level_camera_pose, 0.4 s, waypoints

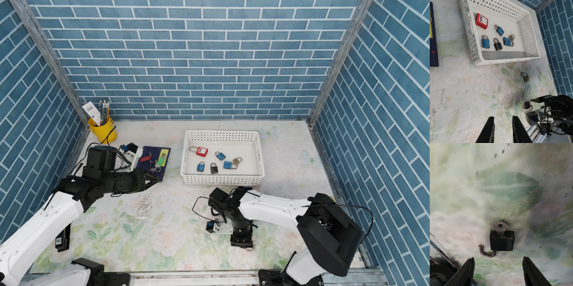R 110 825 270, 17 98 -5, 15 2 99, 58. L -189 660 396, 66 61 44, 74 -64 -21, 21. Camera 868, 1 77 64, 100 -1 0
R528706317517598495515502599058 L453665349566561544574436479021

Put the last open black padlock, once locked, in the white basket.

R526713319515599497517501599059
